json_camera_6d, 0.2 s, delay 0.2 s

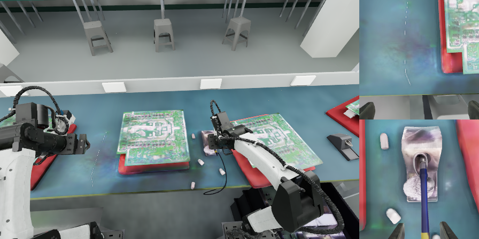R 173 113 800, -4 24 97, 100 -5 6, 35. L -389 98 611, -2 23 97, 100 -3 2, 94. Camera 830, 0 -64 -77
{"right": {"position": [0.173, 0.113, 0.800], "rotation": [-0.064, -0.970, 0.233, 0.997, -0.053, 0.055], "gripper": 0.035}, "left": {"position": [-0.389, 0.098, 0.611], "rotation": [-0.035, -0.973, 0.227, 0.999, -0.031, 0.025], "gripper": 0.094}}

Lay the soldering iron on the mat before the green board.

{"right": {"position": [0.171, 0.118, 0.828], "rotation": [-0.086, -0.966, 0.245, 0.995, -0.069, 0.078], "gripper": 0.035}, "left": {"position": [-0.389, 0.098, 0.611], "rotation": [-0.035, -0.973, 0.227, 0.999, -0.031, 0.025], "gripper": 0.094}}
